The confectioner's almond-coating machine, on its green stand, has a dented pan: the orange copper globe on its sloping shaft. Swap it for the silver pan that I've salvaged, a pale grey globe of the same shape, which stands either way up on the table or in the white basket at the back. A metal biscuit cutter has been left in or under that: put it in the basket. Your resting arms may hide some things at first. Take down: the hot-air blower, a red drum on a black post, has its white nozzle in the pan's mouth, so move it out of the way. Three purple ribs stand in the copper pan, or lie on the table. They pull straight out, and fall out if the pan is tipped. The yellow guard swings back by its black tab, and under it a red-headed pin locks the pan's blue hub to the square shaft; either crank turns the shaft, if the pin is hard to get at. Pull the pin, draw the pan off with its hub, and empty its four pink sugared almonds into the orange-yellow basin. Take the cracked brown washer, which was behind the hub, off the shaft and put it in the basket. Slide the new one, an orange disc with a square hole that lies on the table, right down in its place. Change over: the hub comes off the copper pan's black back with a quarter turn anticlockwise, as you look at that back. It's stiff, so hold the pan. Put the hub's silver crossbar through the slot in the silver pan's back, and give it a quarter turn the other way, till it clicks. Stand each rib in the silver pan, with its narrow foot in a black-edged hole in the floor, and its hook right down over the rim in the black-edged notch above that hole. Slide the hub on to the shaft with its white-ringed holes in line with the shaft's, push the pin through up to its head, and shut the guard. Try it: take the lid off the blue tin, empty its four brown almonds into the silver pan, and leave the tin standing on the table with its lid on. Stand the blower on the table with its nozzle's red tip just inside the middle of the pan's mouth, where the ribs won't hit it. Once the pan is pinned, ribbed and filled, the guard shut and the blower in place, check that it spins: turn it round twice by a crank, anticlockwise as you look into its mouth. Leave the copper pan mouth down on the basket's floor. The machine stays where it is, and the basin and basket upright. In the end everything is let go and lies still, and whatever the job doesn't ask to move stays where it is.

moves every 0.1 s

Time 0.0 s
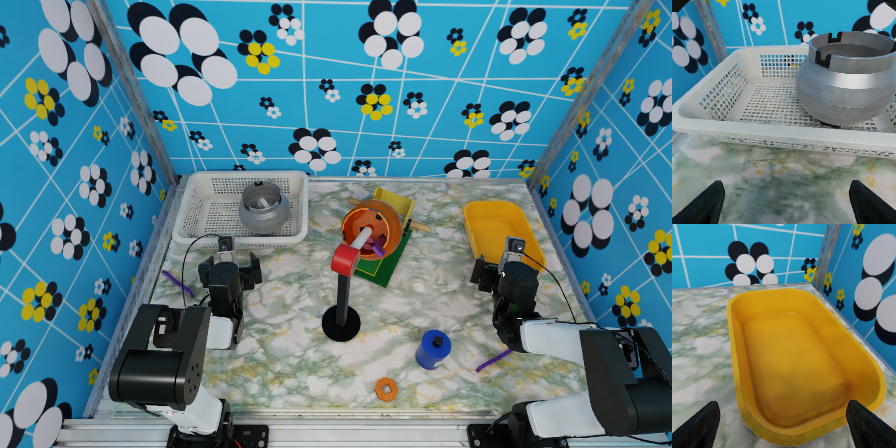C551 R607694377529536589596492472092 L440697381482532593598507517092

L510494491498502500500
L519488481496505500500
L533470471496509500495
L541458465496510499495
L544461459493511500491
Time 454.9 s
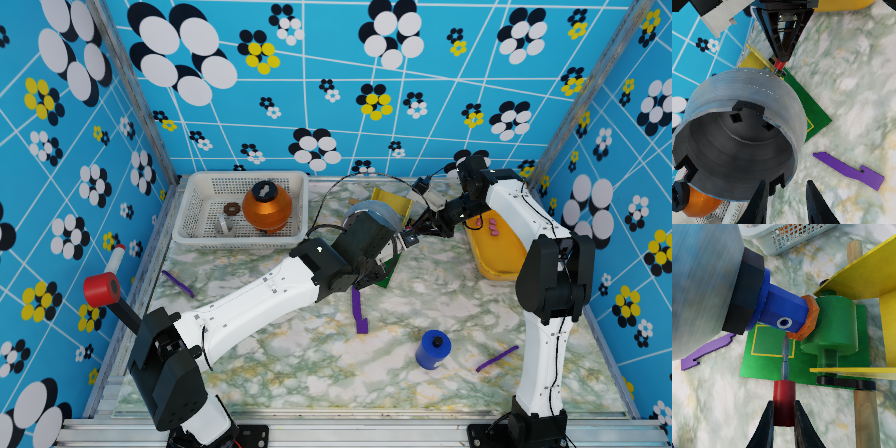C551 R551686394428569506531524592016 L522663360533570564541550424030

R500497499
hold
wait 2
L505504502502500501500
L509508504504500502500
L511513507505500502500
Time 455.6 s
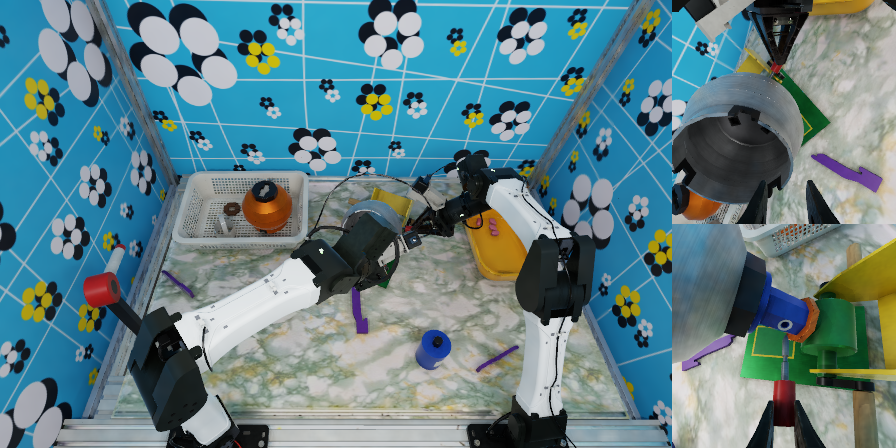C551 R551685394428569506531524592016 L524663359534569564540551424030

L510519511506499503500
L508522517504498503500
L507521519503498502500
L505514517502498501500
L501510512
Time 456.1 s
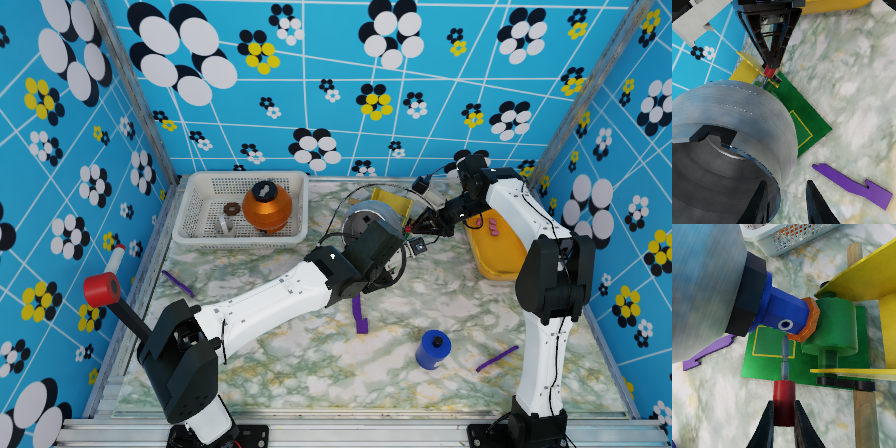C551 R551685394428570505531525592016 L527669362534568565538554425030

L498507508501498502500
L497507507
L497508507
L497508507
L497508507
L497508507500498502470
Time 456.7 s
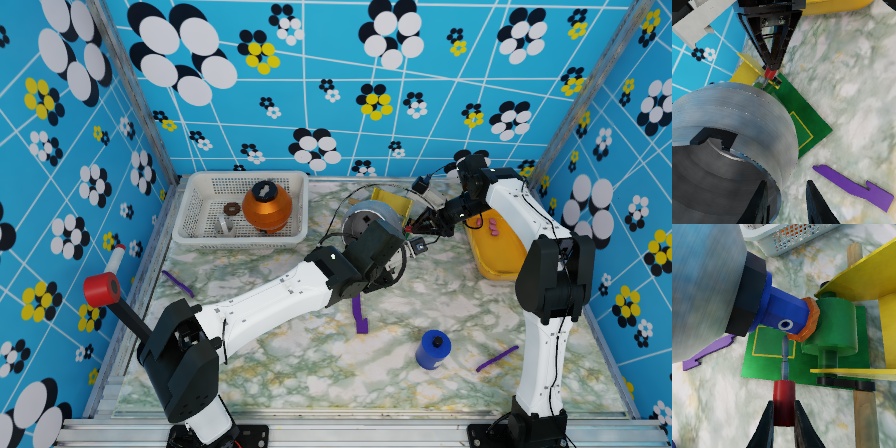C551 R551685394428570505531525592016 L527669362533567566538554425021

L497508507500498502470
L498508506500499502489
L501507503
L502507503
L502507503
L502505503501501502497
L501504504502503502497
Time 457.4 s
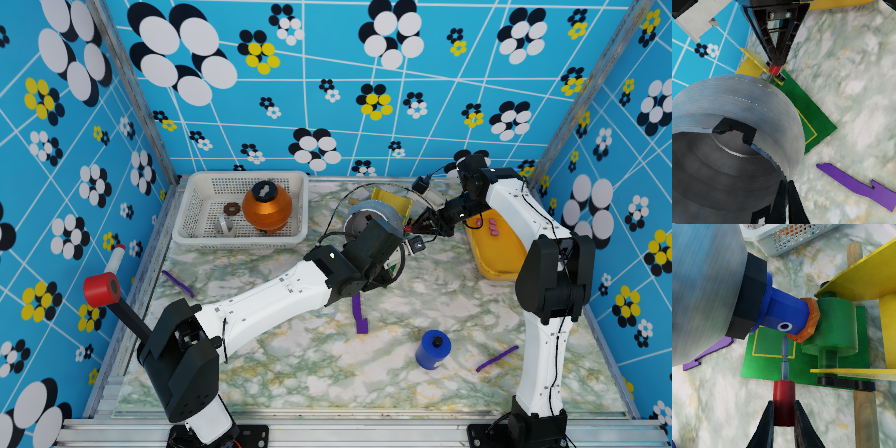C551 R551685394428570505531525592016 L526669363532567567539555426004

L500505504504505505497
L499506504505508507497
L498506504505509508497
L497505504505510509497
L496505505505510509497
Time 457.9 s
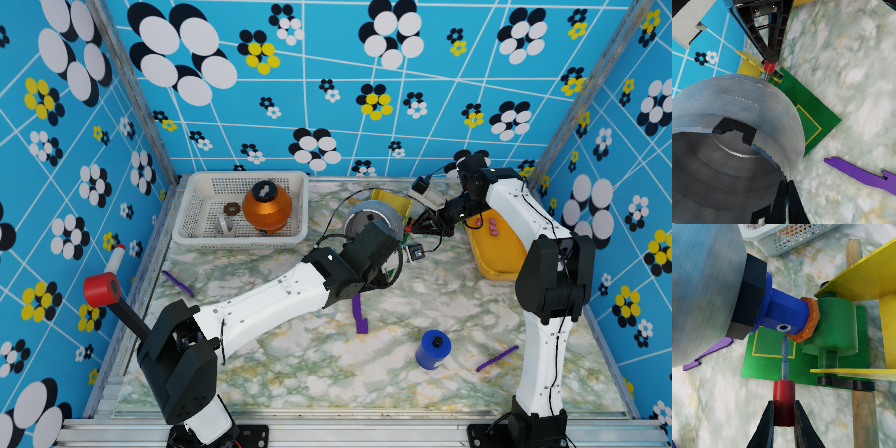C551 R551685394428570505531525592016 L525670362531567567527561426004

L496505505506510509497
L497504505505508507497
L498503506504507506497
L499503506503504503497
L500503506502503502497
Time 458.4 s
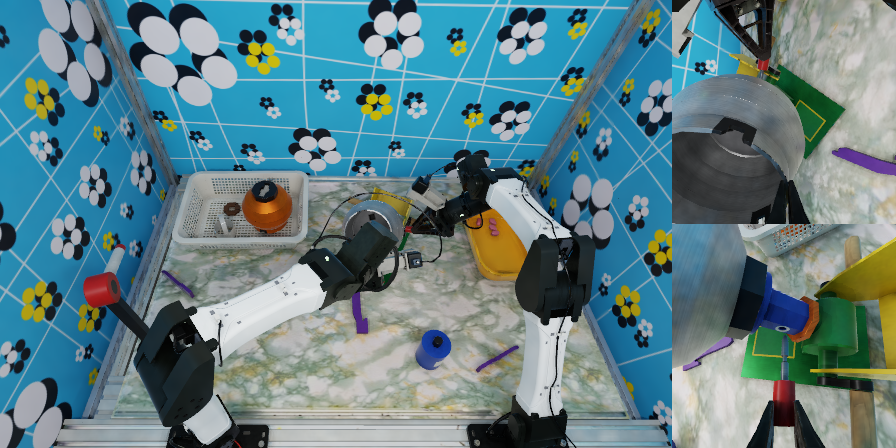C551 R551685394428570505531525592015 L523671362531568567515566426004

L501502506
L501502506
L501502506501501499527
L501502506501501499527
L501502505501500499519
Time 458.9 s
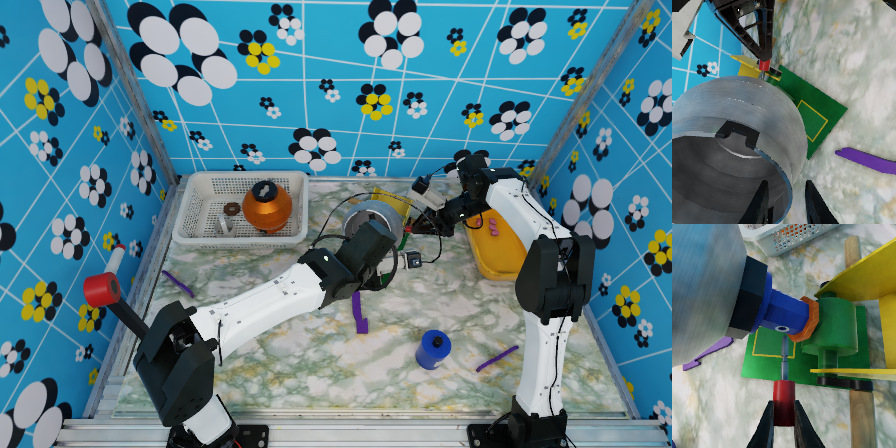C551 R551685394428570505531525592015 L523670363532567567514567427029

L501503503
L501503503
L501504502
L500506502499500500500
L499508501498501501500
L499508501
L499507502
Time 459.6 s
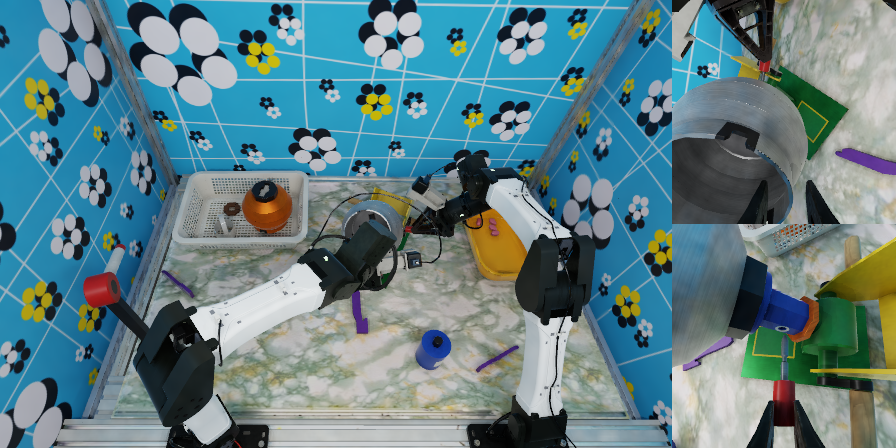C551 R551685394428570505531525592015 L523670363532567567513567427029

L499507502
L499507502
L499507502
L499507502
L499507502
L499506502
L499505501
L500503500
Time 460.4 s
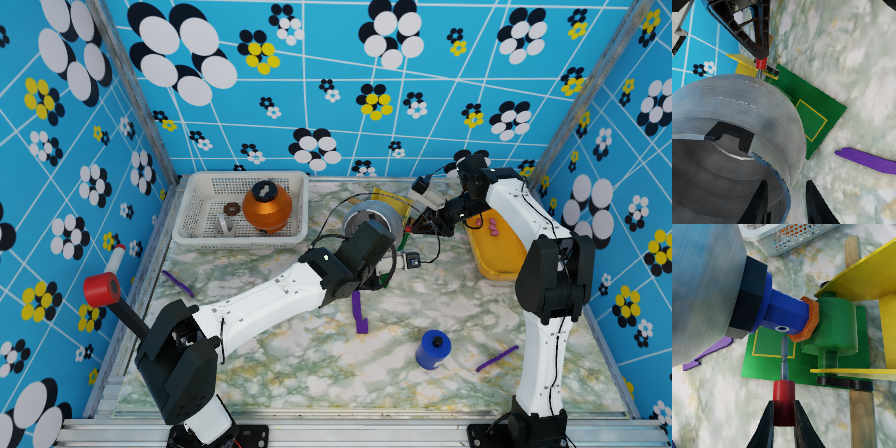C551 R551685394428570505531525592015 L523672364532568566513566426029

hold
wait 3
R503505497499504506490
R507509493498507512490
R508510488497509516490
R510497492501511518490
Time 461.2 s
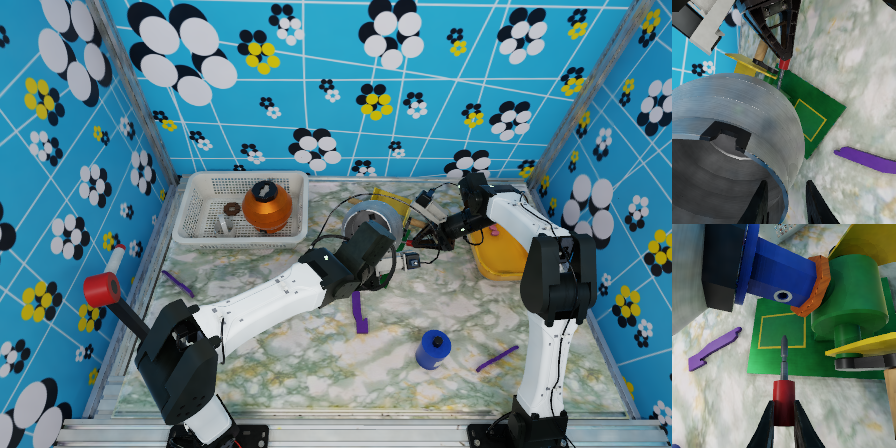C551 R554695389423564503535537586015 L523672364531568566513566426029

R504481501507508515490
R498474505509504511490
R495474506509501507490
R493480505507500504490
R492482504506499502490
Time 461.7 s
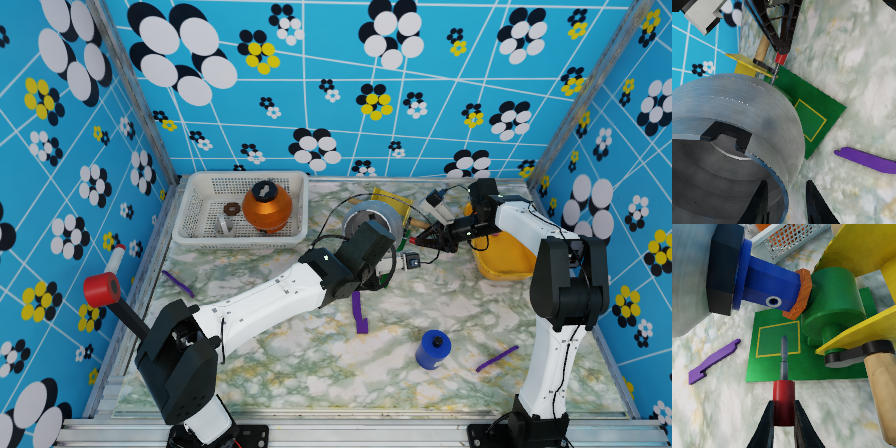C551 R555693391418557510537537585015 L523672364532568566513566426029

R492483503506499501490
R490483503505499501490
R489484504505499501490
R489485505505500501490
R490487505505500501490
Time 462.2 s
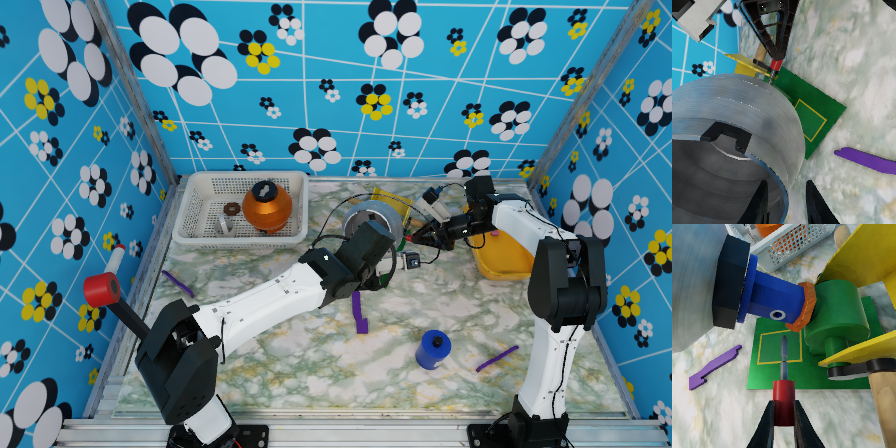C551 R552692392418556510536537586015 L523672364532568566513566426029

R493488504504500501490
R495489503504500501490
R497489503504500500490
R497490502504500500490
R497490502504499500490
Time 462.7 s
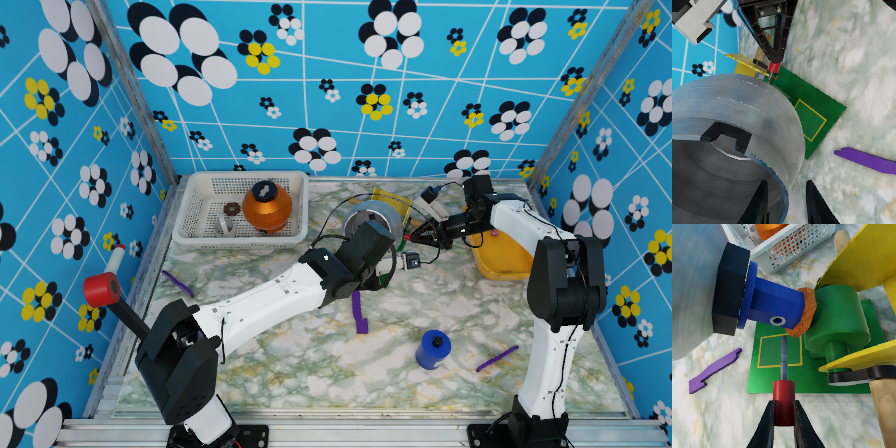C551 R551691392418556511536537585015 L523672364532568566513566426029

R497490502504499500490
R497490500504499500490
R497491497502499501490
R497492497
R497492497
R497492497
R497492497
R497492497
R497492497
R497492497
R497493497
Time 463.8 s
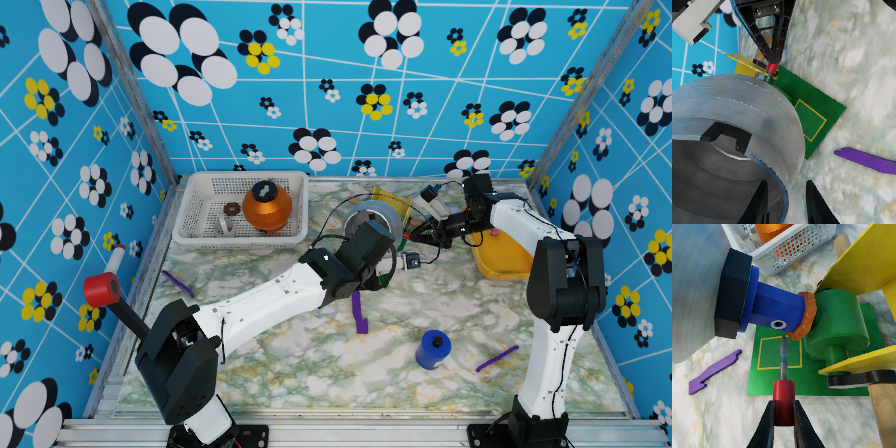C551 R551691393418556511536536586015 L523672364532568566513566426029

R498493497
R499494498
R500496498
R500497498
R500497498
R500497498
R500497498
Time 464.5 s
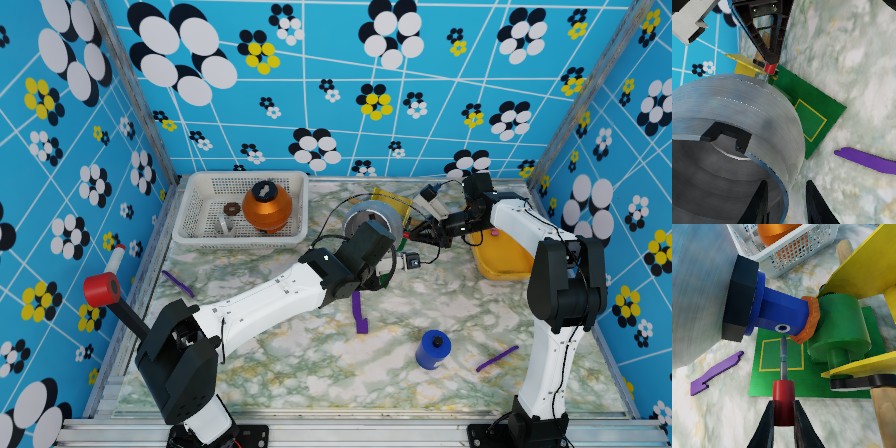C551 R550689392418555511536536586015 L523672364532568566513566426029

R500498499
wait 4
R500501502501500500490
R500500505503499500490
R499500505
R497500506502500499490
R496500506
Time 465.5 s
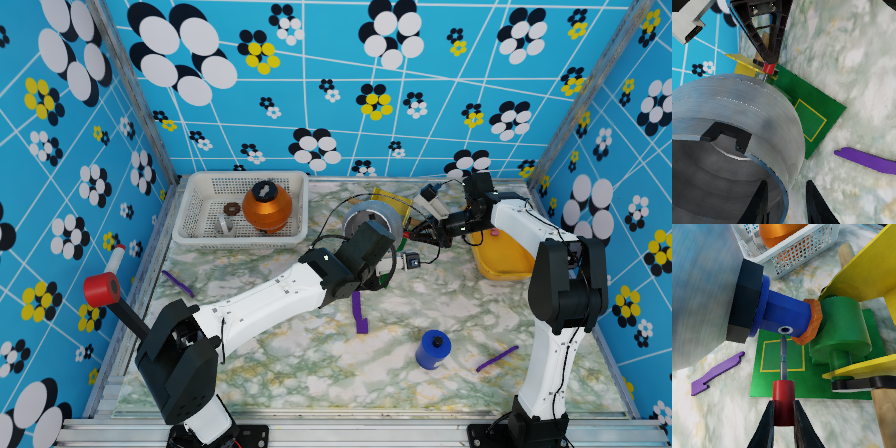C551 R550689392417555511535535587015 L523672364532568566513566426029

R495500507
R495501508
R496501509
R497501510
R496501511
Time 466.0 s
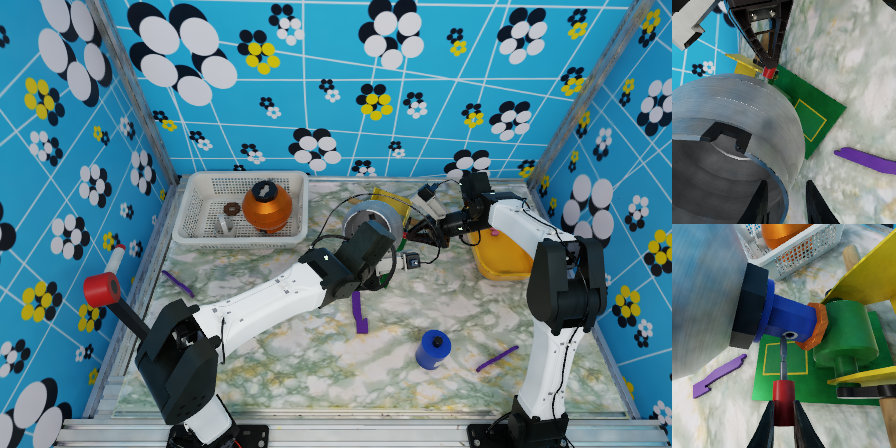C551 R549689392417555511535535587015 L523672364532568566513566426029

R493501512
R491501513503501499490
R490501513503501499490
R488501514504500499490
R500500500500500500490
